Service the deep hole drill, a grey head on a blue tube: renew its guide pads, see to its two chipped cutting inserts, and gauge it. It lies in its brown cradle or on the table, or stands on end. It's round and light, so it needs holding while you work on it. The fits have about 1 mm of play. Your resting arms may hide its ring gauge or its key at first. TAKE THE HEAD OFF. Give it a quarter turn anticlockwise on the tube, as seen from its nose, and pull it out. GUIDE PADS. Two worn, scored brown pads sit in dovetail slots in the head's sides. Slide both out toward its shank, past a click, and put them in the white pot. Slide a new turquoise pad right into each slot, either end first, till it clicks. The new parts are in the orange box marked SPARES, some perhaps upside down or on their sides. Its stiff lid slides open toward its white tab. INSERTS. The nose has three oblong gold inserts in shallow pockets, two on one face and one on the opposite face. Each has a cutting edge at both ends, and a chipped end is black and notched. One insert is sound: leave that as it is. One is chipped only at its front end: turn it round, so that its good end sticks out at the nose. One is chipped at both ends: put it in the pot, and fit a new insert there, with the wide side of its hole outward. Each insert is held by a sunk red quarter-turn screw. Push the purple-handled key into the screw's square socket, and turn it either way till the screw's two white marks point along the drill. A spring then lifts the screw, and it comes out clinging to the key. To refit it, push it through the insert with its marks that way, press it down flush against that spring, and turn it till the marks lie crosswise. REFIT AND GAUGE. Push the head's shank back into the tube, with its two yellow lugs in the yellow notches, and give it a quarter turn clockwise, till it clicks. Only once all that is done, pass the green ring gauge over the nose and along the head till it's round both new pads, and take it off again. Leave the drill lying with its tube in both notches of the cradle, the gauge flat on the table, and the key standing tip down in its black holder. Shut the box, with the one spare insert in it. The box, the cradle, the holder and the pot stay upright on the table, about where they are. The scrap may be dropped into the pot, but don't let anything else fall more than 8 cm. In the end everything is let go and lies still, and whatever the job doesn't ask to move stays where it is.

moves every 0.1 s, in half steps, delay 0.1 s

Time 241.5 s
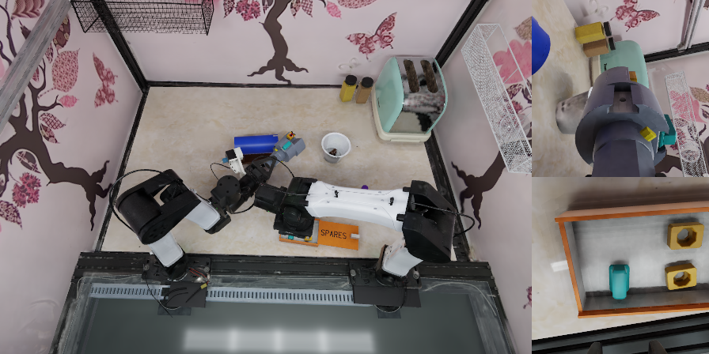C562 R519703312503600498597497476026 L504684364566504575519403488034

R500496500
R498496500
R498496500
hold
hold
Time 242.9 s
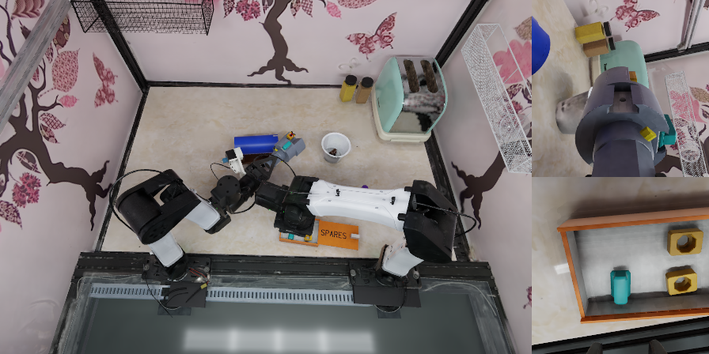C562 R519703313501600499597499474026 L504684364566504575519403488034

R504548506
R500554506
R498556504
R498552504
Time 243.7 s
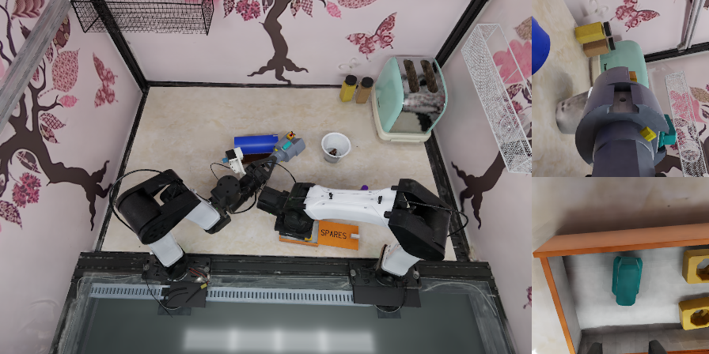C562 R519712314500600500597500474026 L504684364566504575519403488034

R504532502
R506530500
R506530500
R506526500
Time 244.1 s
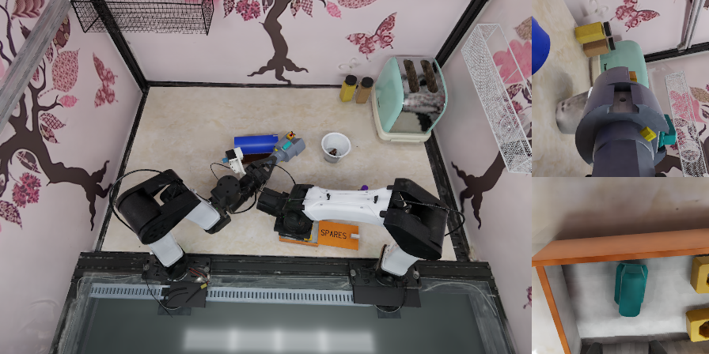C562 R519715314500600500597500474026 L504684364566504575519403488034

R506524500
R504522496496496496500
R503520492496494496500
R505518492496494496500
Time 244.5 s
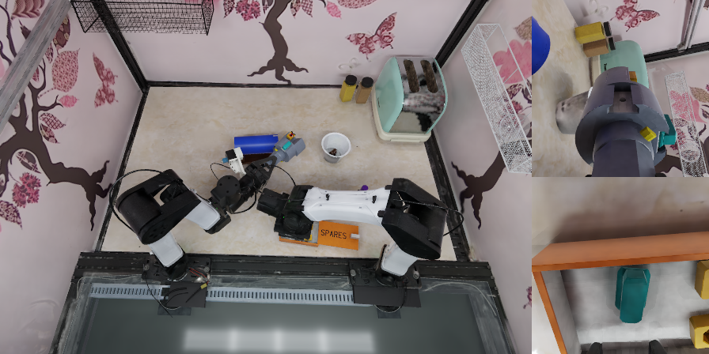C562 R518716314500600500597500474026 L504684364566504575519403488034

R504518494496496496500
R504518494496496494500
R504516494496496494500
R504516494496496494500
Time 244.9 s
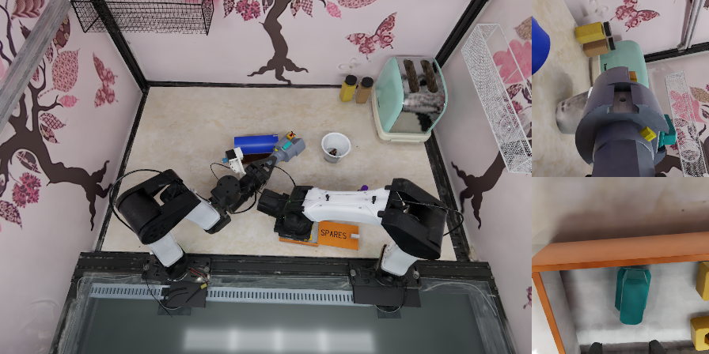C562 R518716314499600500597501475026 L504684364566504575519403488034

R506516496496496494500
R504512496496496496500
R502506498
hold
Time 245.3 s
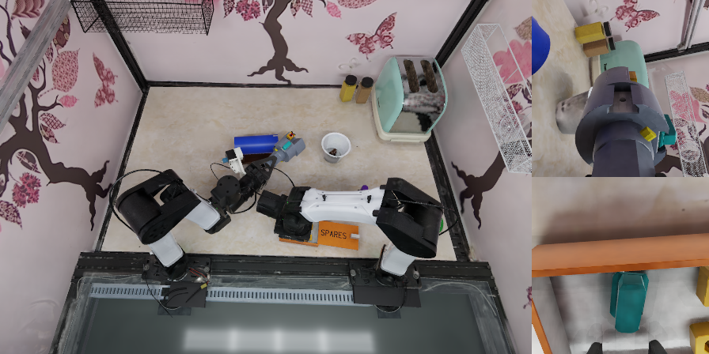C562 R519718314502600499597498476026 L504684364566504575519403488034

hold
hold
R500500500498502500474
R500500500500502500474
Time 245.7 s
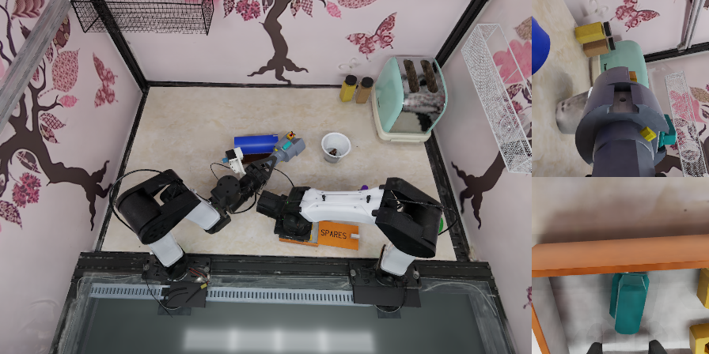C562 R519718313502600499597498477018 L504684364566504575519403488034

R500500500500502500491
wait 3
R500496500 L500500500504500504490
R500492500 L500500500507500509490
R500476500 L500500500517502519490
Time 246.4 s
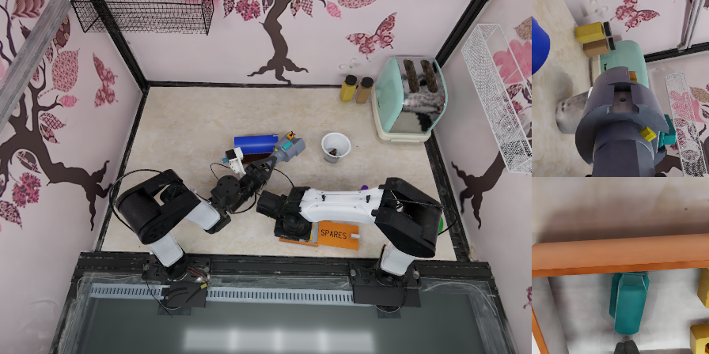C562 R519718313502600498597498477000 L504684364566504575519403488034

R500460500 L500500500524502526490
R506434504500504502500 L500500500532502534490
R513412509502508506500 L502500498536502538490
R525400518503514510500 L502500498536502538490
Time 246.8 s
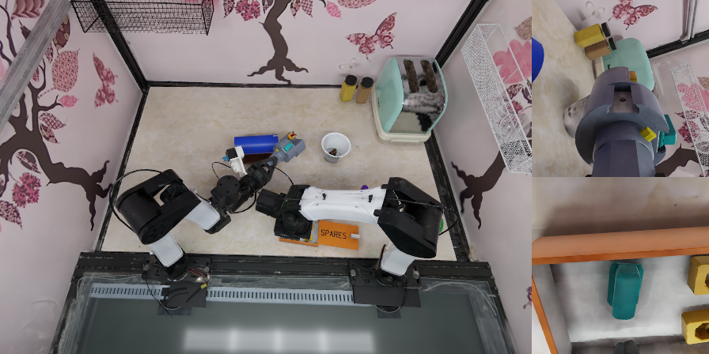C562 R519714313503600498597497477000 L505684363566503575530407478034

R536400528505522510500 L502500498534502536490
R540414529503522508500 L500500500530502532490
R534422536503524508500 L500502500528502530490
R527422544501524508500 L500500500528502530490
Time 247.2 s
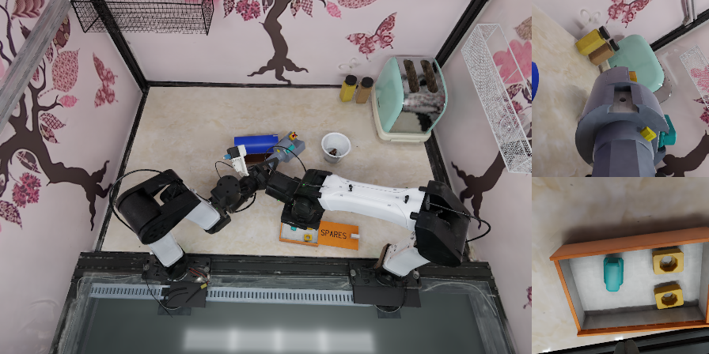C562 R523701318497600500594503467000 L505684363567503575544418464034

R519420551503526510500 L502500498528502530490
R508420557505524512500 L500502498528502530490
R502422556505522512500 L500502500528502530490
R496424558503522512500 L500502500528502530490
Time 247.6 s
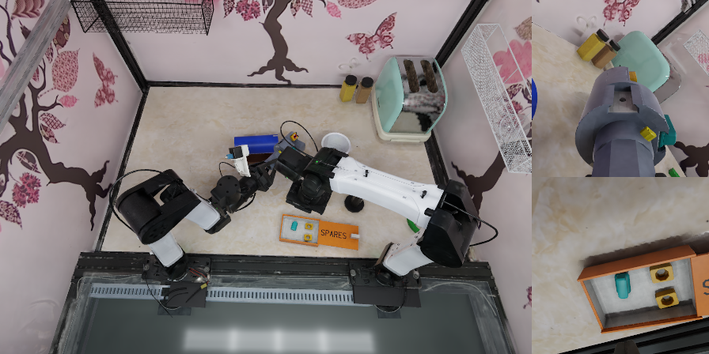C562 R525691327493600503589508455000 L505684363567503574554429454034

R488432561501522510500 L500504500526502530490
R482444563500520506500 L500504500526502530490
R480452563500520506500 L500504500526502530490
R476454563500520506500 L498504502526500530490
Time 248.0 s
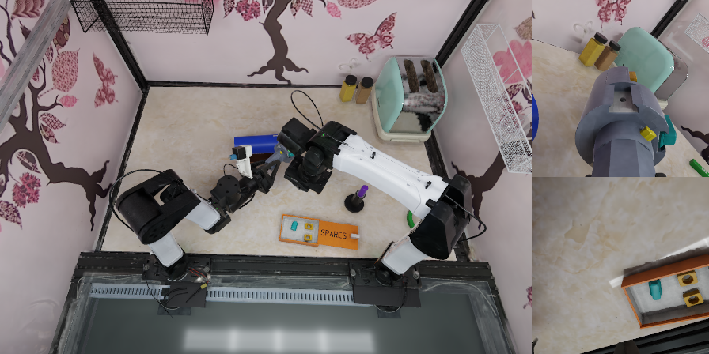C562 R522680339487599506583514446000 L505684363568502574561443445034

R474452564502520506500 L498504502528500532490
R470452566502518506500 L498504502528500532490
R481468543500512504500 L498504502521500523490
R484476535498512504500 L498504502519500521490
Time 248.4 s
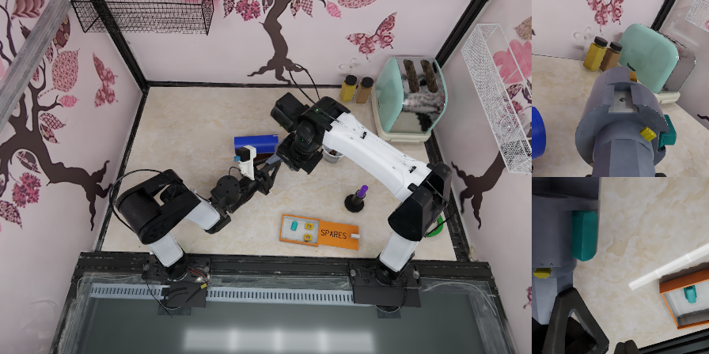C562 R517673350484598509577518439000 L505683363568502573568459439034

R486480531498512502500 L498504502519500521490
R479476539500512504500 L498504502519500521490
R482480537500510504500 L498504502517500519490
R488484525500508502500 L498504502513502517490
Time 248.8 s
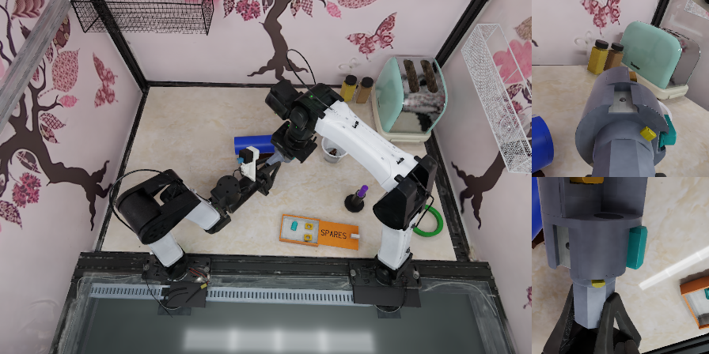C562 R513670357483598510574520435000 L505683363568502573571471435034

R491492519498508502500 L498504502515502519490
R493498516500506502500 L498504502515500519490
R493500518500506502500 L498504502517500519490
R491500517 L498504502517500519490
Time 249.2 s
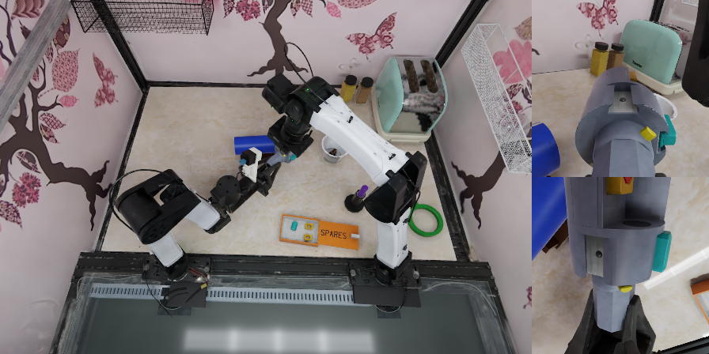C562 R511669359483598510572519434000 L506683363568502573572481433034

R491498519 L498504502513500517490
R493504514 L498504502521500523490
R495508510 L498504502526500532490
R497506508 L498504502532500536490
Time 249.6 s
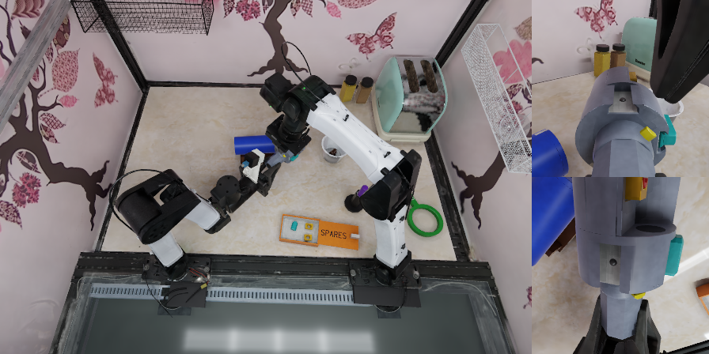C562 R510670361483598510572519433000 L506683362569502573573493432034

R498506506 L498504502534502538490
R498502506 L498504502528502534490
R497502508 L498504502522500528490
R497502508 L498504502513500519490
